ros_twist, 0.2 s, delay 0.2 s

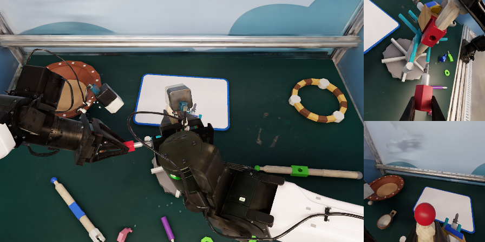R 295 22 276, 94 26 -24, 26 -96 -1, 18. L 267 132 200, 7 -80 -59, -81 -39 43, 23. Camera 4 10 703, 54 -1 -84, -1 -100 1

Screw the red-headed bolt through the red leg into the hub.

right_twist: {linear: {x: 0.000, y: 0.000, z: 0.000}, angular: {x: 0.00, y: 0.00, z: 0.00}}
right_gripper: {position: 0.000}
left_twist: {linear: {x: 0.003, y: -0.017, z: -0.002}, angular: {x: 0.00, y: -0.02, z: -0.02}}
left_gripper: {position: 0.000}
